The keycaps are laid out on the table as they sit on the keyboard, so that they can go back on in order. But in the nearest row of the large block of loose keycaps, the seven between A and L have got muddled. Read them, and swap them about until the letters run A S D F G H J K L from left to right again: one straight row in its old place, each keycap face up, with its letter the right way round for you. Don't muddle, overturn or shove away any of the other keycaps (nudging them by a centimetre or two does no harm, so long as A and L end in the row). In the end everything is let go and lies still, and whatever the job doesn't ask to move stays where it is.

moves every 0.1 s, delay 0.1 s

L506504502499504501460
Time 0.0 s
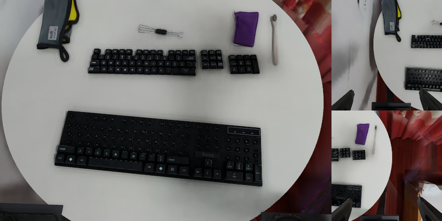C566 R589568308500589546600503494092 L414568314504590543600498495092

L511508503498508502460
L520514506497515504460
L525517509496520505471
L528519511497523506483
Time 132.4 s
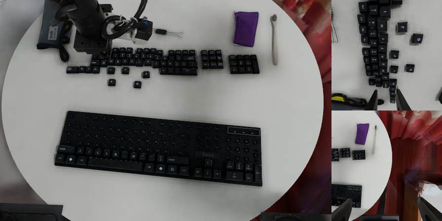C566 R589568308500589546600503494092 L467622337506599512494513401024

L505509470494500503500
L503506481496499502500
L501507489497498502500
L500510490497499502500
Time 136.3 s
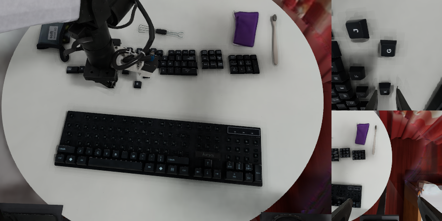C566 R589568308500589546600503494092 L467636327499600499494499400024

L499503500
hold
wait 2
L500501500500500500495
L500501500500500500495
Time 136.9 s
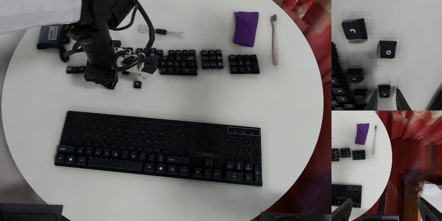C566 R589568308500589546600503494092 L467637327498600499494498400023

L499501500500500501494
L500500500500500501494
L500500500500500500494
L500500500500500500494
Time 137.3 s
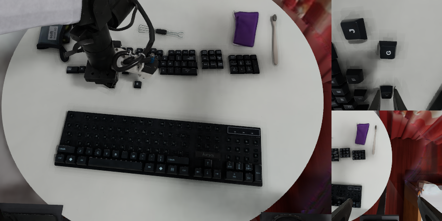C566 R589568308500589546600503494092 L467638327498600498494498400017

L500500500500500500495
L500500500500500500495
L500497501501500500507
L501494502502500499500
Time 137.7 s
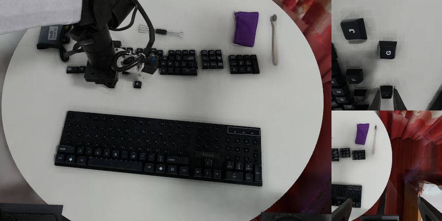C566 R589568308500589546600503494092 L467638327498600498494498400016

L501488503503500498500
L502483504505500498500
L503475505507500497500
L503466506508500496500
L504457507510500494500
L504452507511500494500
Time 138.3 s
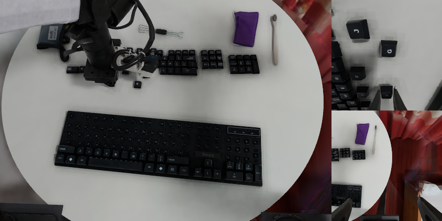C566 R589568308500589546600503494092 L467635327499600501494501400016

L503459506509500495500
L502467505506500496500
L511473507505500497500
L519474511505500497500
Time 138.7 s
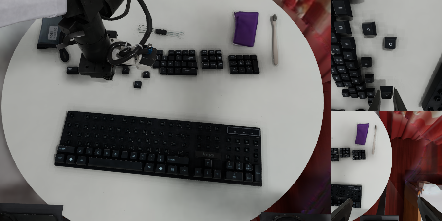C566 R589568308500589546600503494092 L467629327501600504494504400016

L531475515504500497500
L535483515502499498500
L538491515500498499500
L539492514
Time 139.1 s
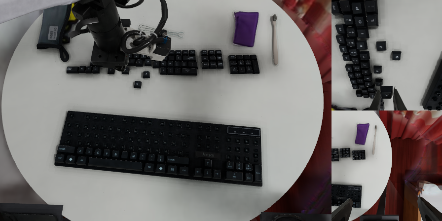C566 R589568308500589546600503494092 L476625330502600506492506400016

L539491515500498499500
L538491515
L533493514500498499500
L528494512
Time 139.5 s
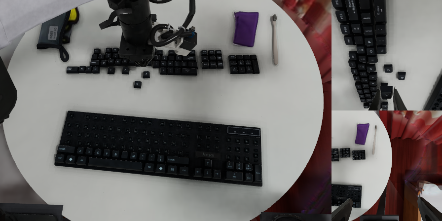C566 R589568308500589546600503494092 L489625333501600503492503400016

L518500509500498500500
L509504505499498500500
L504502503
L502502503
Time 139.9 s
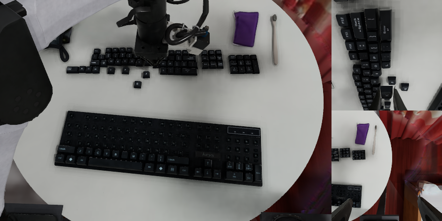C566 R589568308500589546600503494092 L494627335499600501493501400016

L502501503500499499500
L501499502
L501502502
L501504502
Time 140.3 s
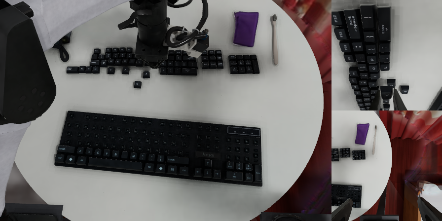C566 R589568308500589546600503494092 L493630335498600499493499400016

L501503502500499500500
L500505500
L499506500
L500505500
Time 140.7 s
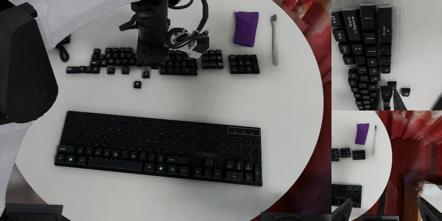C566 R589568308500589546600503494092 L494631335498600500494499400016

L500505500
L500504500
L500503499
L499502500
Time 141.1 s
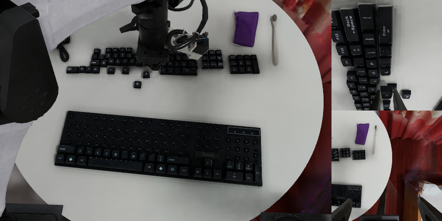C566 R589568308500589546600503494092 L494632335498600499494499400016

L500502500
hold
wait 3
L499504499
L499507499
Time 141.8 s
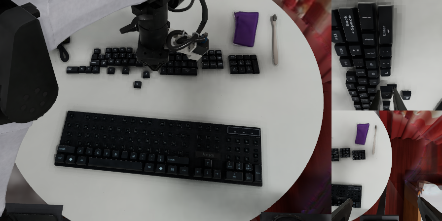C566 R589568308500589546600503494092 L494633335498600500494499400016

L499506499
hold
hold
L500500500
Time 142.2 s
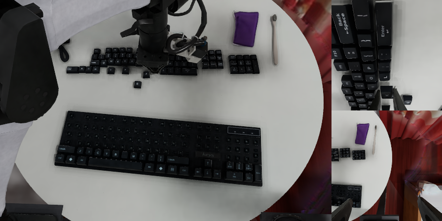C566 R589568308500589546600503494092 L493635335498600499494499400016

hold
hold
hold
hold
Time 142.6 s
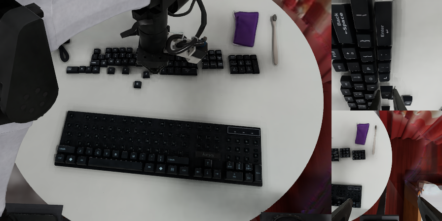C566 R589568308500589546600503494092 L493635335497600499494499400016

L500501500
L500503500
L500504500
L500504500
L500505501
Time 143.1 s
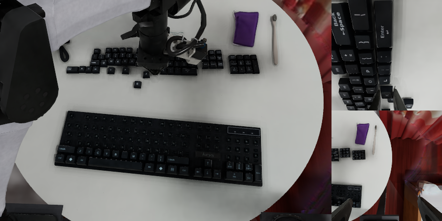C566 R589568308500589546600503494092 L493636335498600499494499400016

L500506500
L500504500
L499504499
L499503500
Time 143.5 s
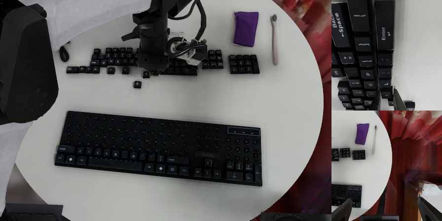C566 R589568308500589546600503494092 L494637335498600500494500400016

L499502500
hold
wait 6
L500501500499500500514
L500501500499500500508
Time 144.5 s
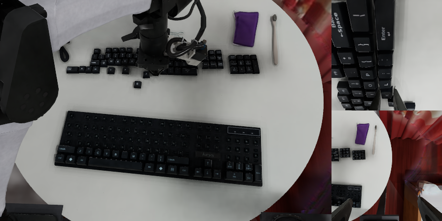C566 R589568308500589546600503494092 L494638335498600500494500400019

hold
L501496501
L501496501
L501496501
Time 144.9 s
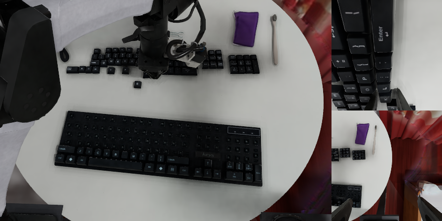C566 R589568308500589546600503494092 L493639334497600498494498400025

L501496501
L503492502
L504489503502501498500
L505485505504501497500
L504482504504500497500
L504473504505500496500
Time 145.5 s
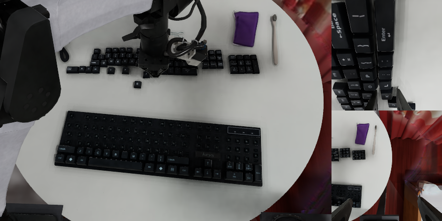C566 R589568308500589546600503494092 L494638335498600499494499400025

L505464506507500494500
L506452508510500492500
L507440509512500490500
L506434507513500489500
L506435506513501489500
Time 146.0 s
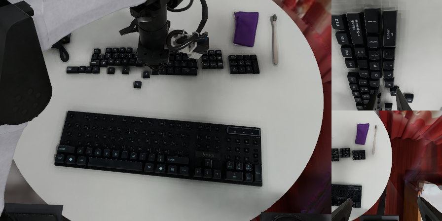C566 R589568308500589546600503494092 L495630336502600504494504400025

L496460499507501494500
L487484494502500499500
L480506489497500503500
L478515488495501504500
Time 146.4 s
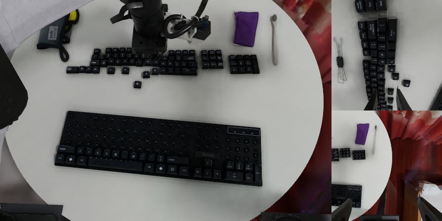C566 R589568308500589546600503494092 L494622335506599508494509401025

L482508494497501502500
L489504498499501501500
L494504499499501500500
L496507498499501501500
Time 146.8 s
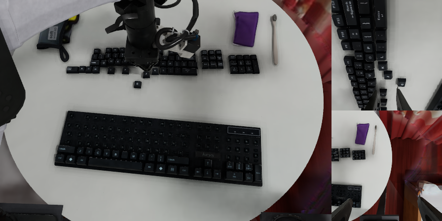C566 R589568308500589546600503494092 L489628333501600503494503400025

L496511498498501501500
L496510498
L495513498498500502500
L495516498497500502500
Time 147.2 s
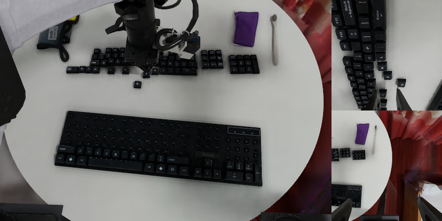C566 R589568308500589546600503494092 L489628333501600503494503400025

L495516498497500502500
L495516497497500502500
L495514498497500502500
L495514498497500502500
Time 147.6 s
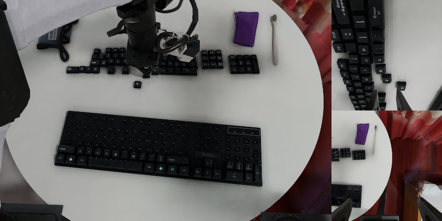C566 R589568308500589546600503494092 L489631332499600501494501400025

L495513498
L496510499
L496508499
L496509499
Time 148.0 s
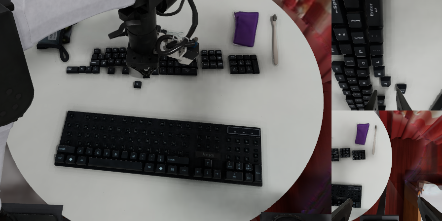C566 R589568308500589546600503494092 L489632332498600500494500400025

L496509499
L495509498
L495509498
L495508498
L496506499
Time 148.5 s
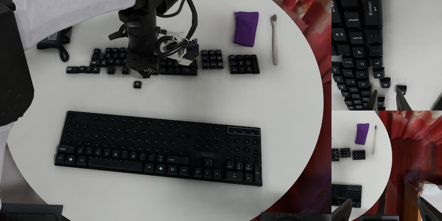C566 R589568308500589546600503494092 L488633332498600499494499400025

L498504500
L499502500
hold
hold
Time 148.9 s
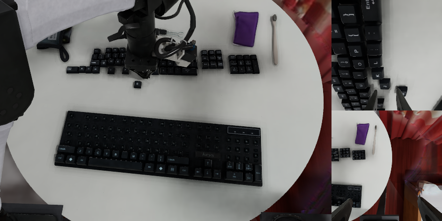C566 R589568308500589546600503494092 L487635332498600499494499400025

hold
L500502499
L500505499
L500504499
L500502499
L500501500
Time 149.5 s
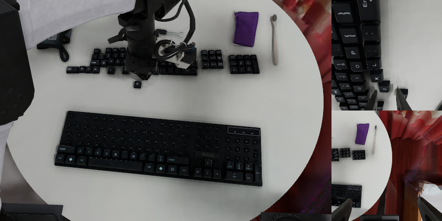C566 R589568308500589546600503494092 L487636332498600499494499400025

L500501499
L501501500
hold
hold
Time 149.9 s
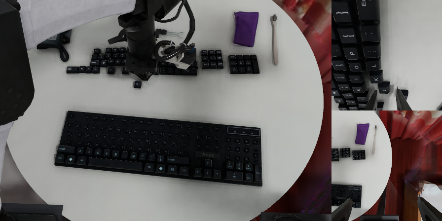C566 R589568308500589546600503494092 L487636332497600499494498400025

hold
L501501500
L501503500
L500505500
L500506499
L499504499
L499502499
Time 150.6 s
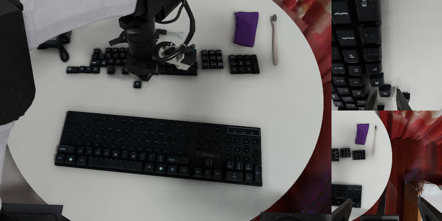C566 R589568308500589546600503494092 L488638332498600499494499400025

hold
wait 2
L500500499500500500495
L500500499500500500495
L500499500500500500494
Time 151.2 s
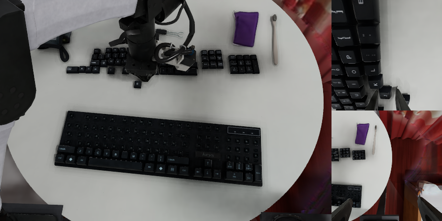C566 R589568308500589546600503494092 L487638332497600499494498400022

L501499500500500500494
L501498500500500500494
L501498501500500500494
L501498501501500500495
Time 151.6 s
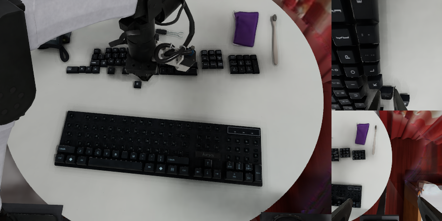C566 R589568308500589546600503494092 L487638332497600498494498400017

L501498501501500500495
L501496501501500499507
L502493502
L502487503503500498500
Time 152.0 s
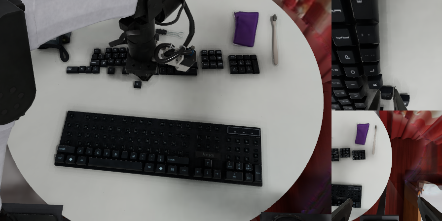C566 R589568308500589546600503494092 L487638332497600498494498400017

L503482504504500497500
L504472505506500496500
L505462506508500494500
L505454506509500493500
L505449506509500493500
L504457504507500494500
